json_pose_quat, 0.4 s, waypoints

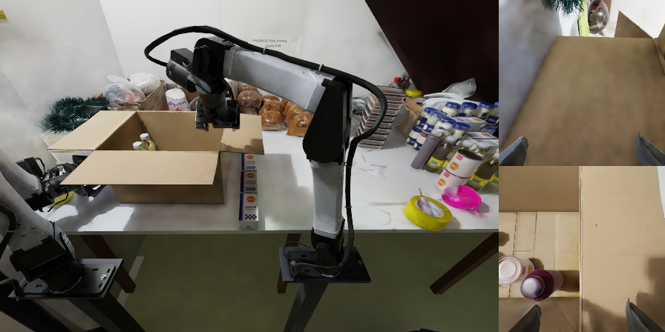R 281 -53 279, 58 -4 -81, -5 -100 1, 69. L 320 362 106, 83 -53 -18, 16 -8 98, 91. Camera -271 -99 557, 79 -6 -60, -6 -100 1
{"right": {"position": [0.281, -0.053, 0.279], "rotation": [0.014, 0.952, -0.021, 0.306], "gripper": 0.069}, "left": {"position": [0.320, 0.362, 0.106], "rotation": [0.565, 0.671, 0.374, 0.303], "gripper": 0.091}}

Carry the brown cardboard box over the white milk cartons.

{"right": {"position": [0.281, -0.052, 0.280], "rotation": [0.011, 0.951, -0.023, 0.307], "gripper": 0.071}, "left": {"gripper": 0.092}}
